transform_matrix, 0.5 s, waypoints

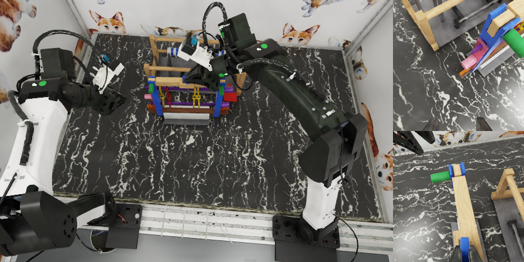R 375 85 240, 3 81 -59, 100 -7 -4, 7. L 316 288 209, 51 -38 -77, -55 -83 5, 35. Camera -33 35 801, 40 3 -92, 8 -100 1
right matrix: 0.076 0.997 0.033 0.375 0.585 -0.071 0.808 0.085 0.808 -0.042 -0.588 0.240; gripper: 0.007
left matrix: 0.662 -0.549 0.510 0.316 -0.398 -0.834 -0.381 0.288 0.635 0.050 -0.771 0.209; gripper: 0.035

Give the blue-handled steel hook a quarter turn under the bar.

right matrix: 0.239 0.936 0.258 0.371 0.545 -0.350 0.762 0.088 0.804 -0.042 -0.594 0.241; gripper: 0.000
left matrix: 0.662 -0.550 0.509 0.316 -0.399 -0.834 -0.382 0.288 0.634 0.049 -0.771 0.209; gripper: 0.036
